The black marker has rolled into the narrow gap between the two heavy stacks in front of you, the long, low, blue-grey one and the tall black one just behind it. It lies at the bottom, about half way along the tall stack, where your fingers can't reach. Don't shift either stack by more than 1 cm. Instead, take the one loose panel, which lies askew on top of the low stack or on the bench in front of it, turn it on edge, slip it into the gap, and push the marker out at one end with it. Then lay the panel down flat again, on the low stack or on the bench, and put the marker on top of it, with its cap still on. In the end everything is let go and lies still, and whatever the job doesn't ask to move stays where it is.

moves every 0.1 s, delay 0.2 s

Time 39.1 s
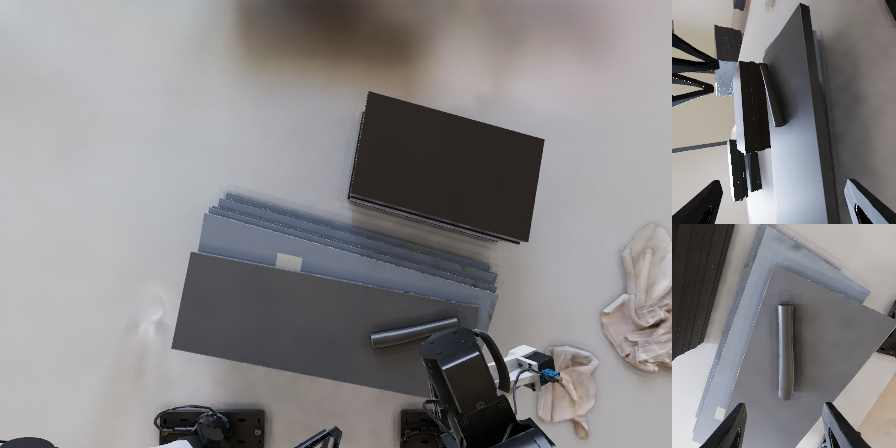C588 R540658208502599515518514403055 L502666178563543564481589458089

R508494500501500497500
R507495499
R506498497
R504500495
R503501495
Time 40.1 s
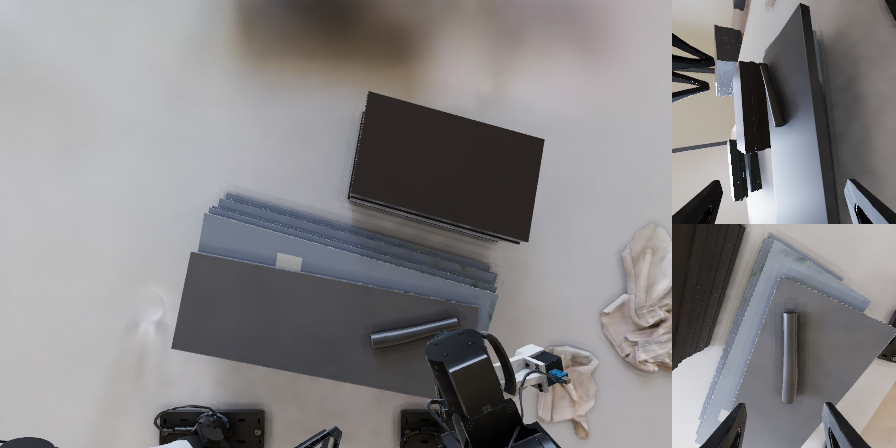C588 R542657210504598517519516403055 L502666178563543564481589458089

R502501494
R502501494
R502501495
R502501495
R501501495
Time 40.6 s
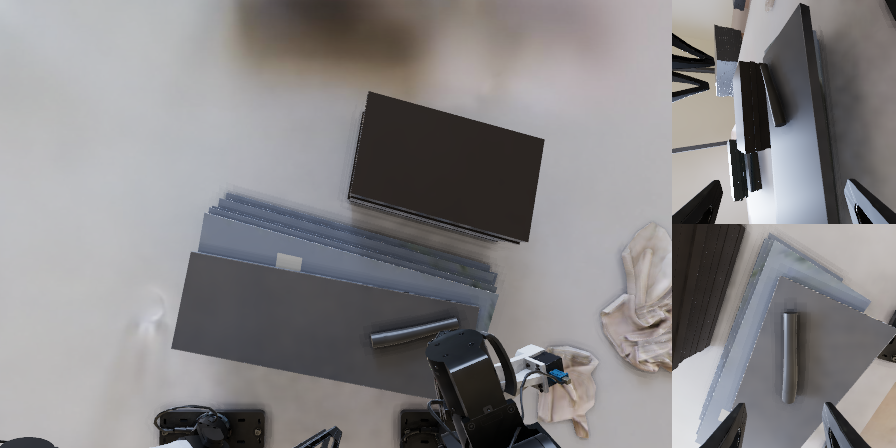C588 R542657210504598517519516403055 L502666178563543564481589458089

R501501495
R501501495
R501501495
R501501495
R501501495
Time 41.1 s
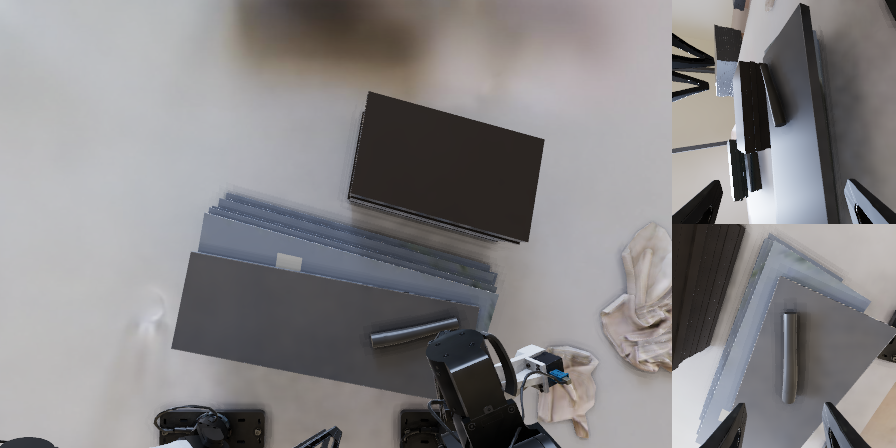C588 R542657210504598517519516403055 L502666178563543564481589458089

R501501495
R502501495
R502501495
R502501495
R501501495
R502501495
R502501495
R502501495
R501501495
R502501495
done
